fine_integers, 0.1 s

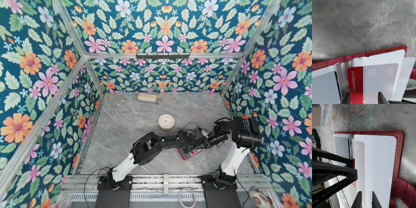R 205 -233 24, -21 79 -58, 25 -53 -81, 12. L 204 -177 23, 17 -33 -93, 40 -84 37, 36. Camera -110 62 911, 62 0 -78, 0 -100 0
20532,-23295,2363,-21568,-3977,833,1236,20367,-17716,2323,27010,6154,1257,3579

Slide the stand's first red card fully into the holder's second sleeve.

20455,-23381,2080,-21732,-4081,856,1264,20786,-18601,2216,26871,6135,1259,3536
